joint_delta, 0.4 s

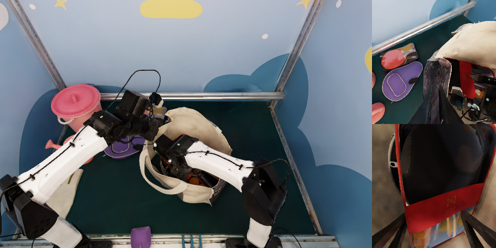R joints 51 102 83 -66 20 1, 265 -76 132, 32 -17 -93, 69 -63 35, 97. L joints -36 92 94 -48 -2 -3, 360 48 283, 58 -38 -72, -55 -84 0, 13. Camera -120 -51 879, 63 -2 -77, -2 -100 1

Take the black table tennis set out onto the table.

R519530514402517589499 L497502504485516521494
